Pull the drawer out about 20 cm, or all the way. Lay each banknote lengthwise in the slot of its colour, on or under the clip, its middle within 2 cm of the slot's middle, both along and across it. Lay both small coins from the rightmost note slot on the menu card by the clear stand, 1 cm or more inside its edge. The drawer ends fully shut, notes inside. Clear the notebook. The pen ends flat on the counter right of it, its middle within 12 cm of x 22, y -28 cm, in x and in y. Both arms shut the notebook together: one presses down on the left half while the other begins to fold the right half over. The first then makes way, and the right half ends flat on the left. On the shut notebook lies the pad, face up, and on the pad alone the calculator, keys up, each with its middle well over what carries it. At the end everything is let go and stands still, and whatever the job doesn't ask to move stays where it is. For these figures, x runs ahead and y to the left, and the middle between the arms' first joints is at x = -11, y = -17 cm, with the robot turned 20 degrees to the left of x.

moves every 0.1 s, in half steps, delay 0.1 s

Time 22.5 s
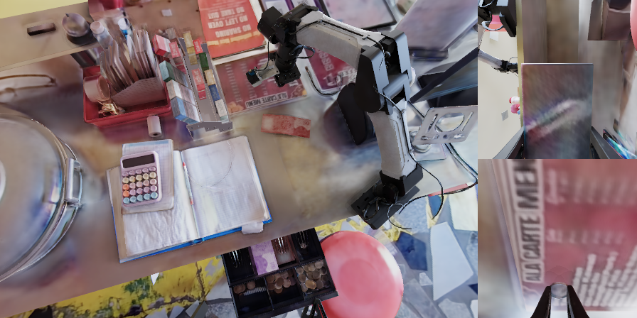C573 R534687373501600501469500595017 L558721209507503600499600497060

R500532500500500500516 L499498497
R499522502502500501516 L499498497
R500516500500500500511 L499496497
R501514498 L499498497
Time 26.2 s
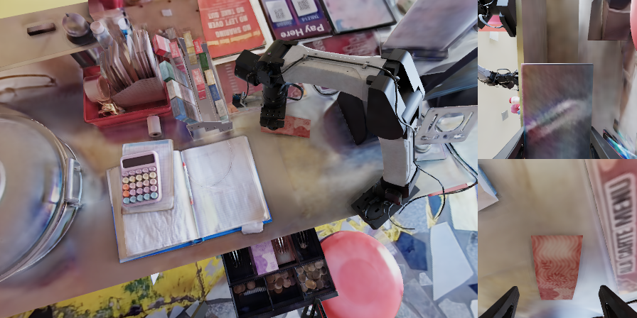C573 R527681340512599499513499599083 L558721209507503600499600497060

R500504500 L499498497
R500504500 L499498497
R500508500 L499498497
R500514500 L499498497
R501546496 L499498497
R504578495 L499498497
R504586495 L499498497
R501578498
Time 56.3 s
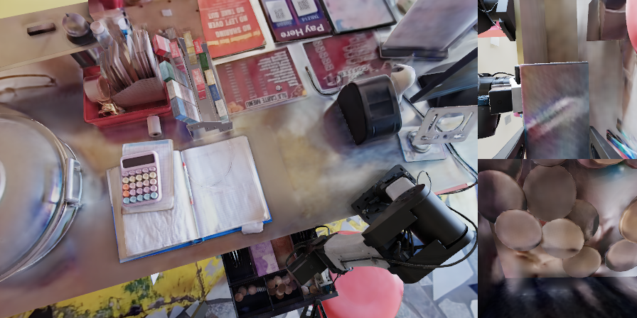C573 R554726241500600497404500473024 L558721208510503599495600497061

R504504501500500500492
R502504501500500500492
R499504502499500502492
R499502502499500502495
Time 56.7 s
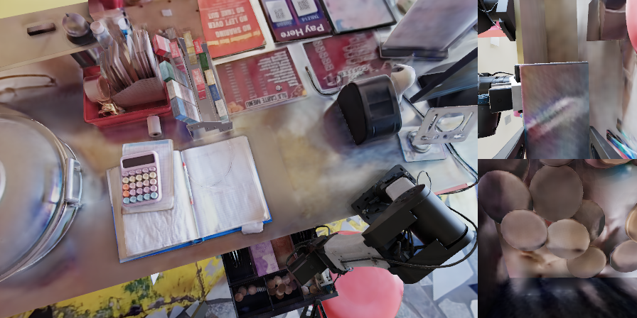C573 R555726241501600498404501473017 L558721208510503599495600497061

R499500502499500502495
R497480501499500502506
R499462502
R499426504
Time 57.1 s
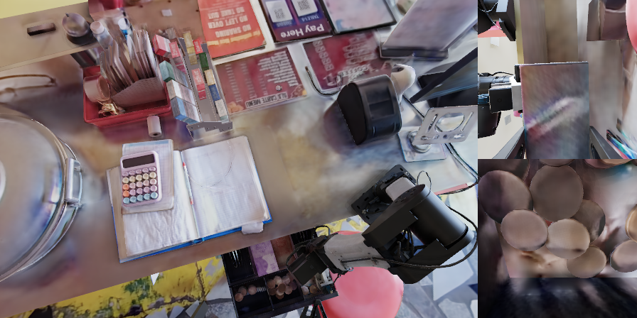C573 R555726241501600498404501473017 L558721208510503599495600497061

R496396505
R497364514502508501500
R500346528506516496500
R501330541508528495500
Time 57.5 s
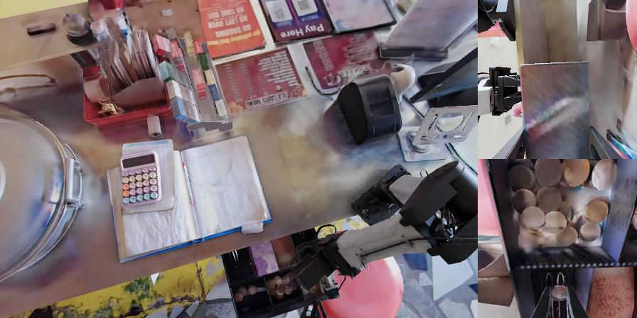C573 R553710240498600495404496474017 L558721208510503599495600497061

R502322556512536492500
R502348595513546490500
R502376627516554487500
R496430681515564484500 L498498506501500498524
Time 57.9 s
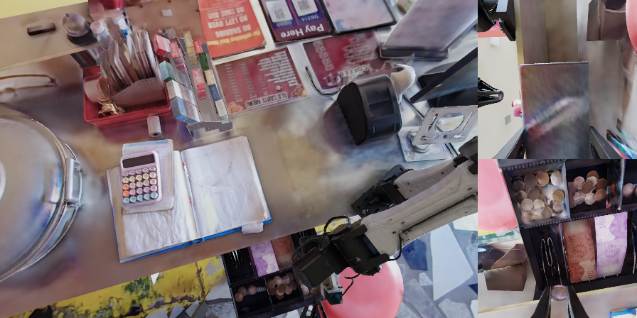C573 R548684246495600494400494492017 L558721208510503599495600497061

R486464707512566485500 L497496507501500498524
R474482722508566490500 L500494511500500489515
R468488717506560496500 L507490520498500478500
R459488711504556500500 L507488516498500471500
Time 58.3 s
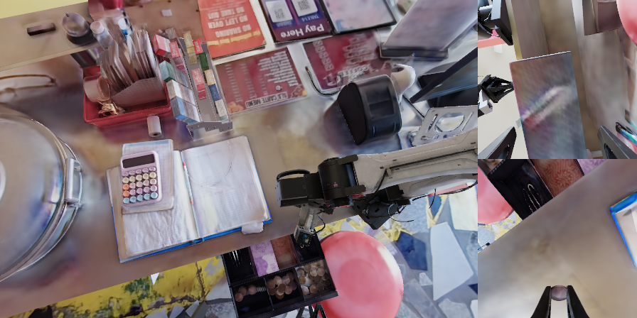C573 R544679280500600498407501536017 L556723206509503600482598499084

R451492709504556500500 L508488507497500469500
R451492710504556500500 L511486489498500467500
R451492710504556500500 L512486475497502464500
R455490710505558498500 L516482476495502462495
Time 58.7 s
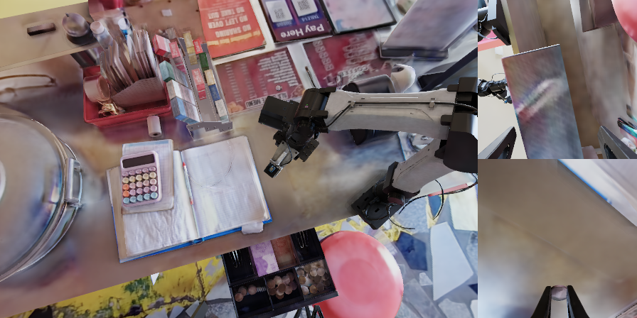C573 R535679315499600499427500568017 L554724203509503600477597499084

R458490707503562497500 L518478486494500459495
R464496698500562494500 L519476505495498457492
R472502689498562493500 L517480517495496457492
R485524644497546492500 L515484521494496459492
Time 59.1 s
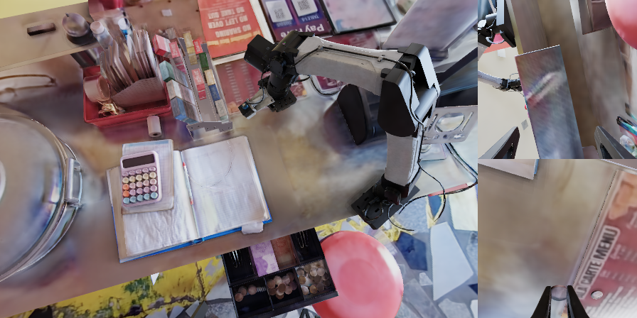C573 R524680351496600501453497588017 L555724198510502599477597500075

R497542602495530490500 L515484521494498459492
R512536547494514489500 L518482520494498459492
R512522520495506490500 L520482521494498459492
R516502504497502492500 L521482517494500461492
